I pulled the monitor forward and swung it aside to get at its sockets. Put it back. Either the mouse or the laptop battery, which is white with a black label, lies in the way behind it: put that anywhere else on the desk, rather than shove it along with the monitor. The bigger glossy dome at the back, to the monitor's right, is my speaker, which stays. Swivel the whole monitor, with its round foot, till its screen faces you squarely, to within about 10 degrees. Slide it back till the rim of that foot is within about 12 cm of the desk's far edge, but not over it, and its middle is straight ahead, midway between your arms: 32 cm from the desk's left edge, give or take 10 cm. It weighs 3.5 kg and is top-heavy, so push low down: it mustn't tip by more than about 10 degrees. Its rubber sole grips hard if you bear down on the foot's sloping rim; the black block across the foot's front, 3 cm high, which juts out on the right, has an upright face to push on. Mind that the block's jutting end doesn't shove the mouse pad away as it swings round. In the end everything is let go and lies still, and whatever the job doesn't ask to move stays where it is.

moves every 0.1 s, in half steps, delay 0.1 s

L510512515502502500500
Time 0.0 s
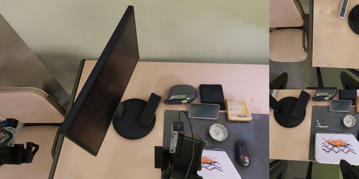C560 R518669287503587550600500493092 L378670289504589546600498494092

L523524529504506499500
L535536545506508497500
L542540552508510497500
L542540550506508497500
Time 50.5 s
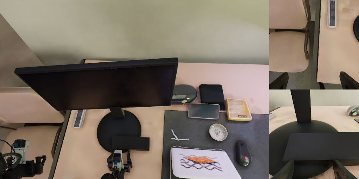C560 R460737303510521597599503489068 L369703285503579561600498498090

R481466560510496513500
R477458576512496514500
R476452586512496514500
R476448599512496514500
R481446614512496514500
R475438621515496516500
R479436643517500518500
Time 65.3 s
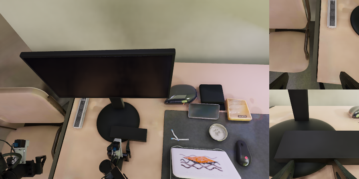C560 R460738316516522596599500484067 L369703285503579561600498498090

R500500500500500500500
R500500500500500500500
R500500512
R498498510
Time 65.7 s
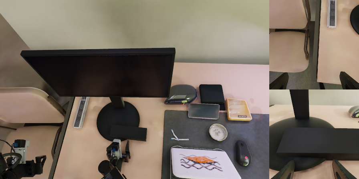C560 R459739314516523596599499484067 L369703285503579561600498498090

R498498510
R501492520503496504500
R503484532503496506500
R504476538505496507500
R500474538507496509500
R498466543512498510500
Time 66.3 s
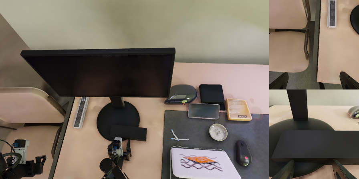C560 R461738316516523596599500483067 L369703285503579561600498498090

R500454553514498514500
R502446570516500516500
R505438588519500517500
R505434598519500517500
R504430611518500515500
R513426627521500517500
R511424628521500517500
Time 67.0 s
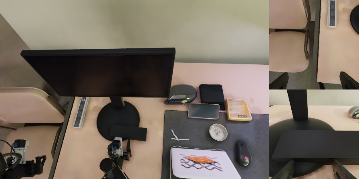C560 R461738317516523596599499483067 L369703285503579561600498498090

R515418631521502519500
R513410656521498519500
R509416632520494515500
R500500500500500500500
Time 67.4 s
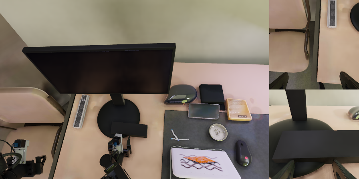C560 R461738320518524596598499482067 L369703285503579561600498498090

R500500500
R504496497
R506496499
R504496497
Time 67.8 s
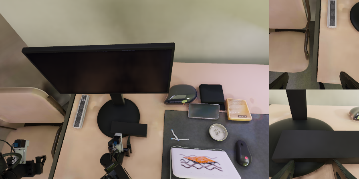C560 R461738321517524596598498483067 L369703285503579561600498498090

R504496497
R498494502505498505500
R495494507509494509500
R494488515510494511500
R496484525510496511500
R497474535510496511500
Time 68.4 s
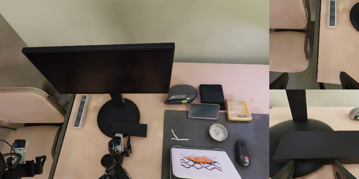C560 R461738321517522596599500483067 L369703285503579561600498498090

R499464545514498514500
R499456561516498516500
R502448579516498516500
R501446591516496516500
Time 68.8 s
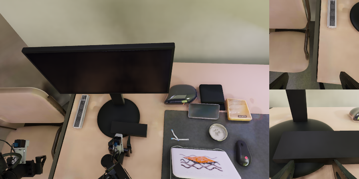C560 R461738321517521596599501483067 L369703285503579561600498498090

R501442601519496517500
R507438616519498517500
R510432634521498517500
R504434633521496517500
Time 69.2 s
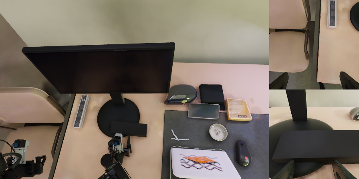C560 R461738323517522596598500483067 L369703285503579561600498498090

R510440622521496517500
R509438628521496517500
R500500500500500500500
R500500500500500500500
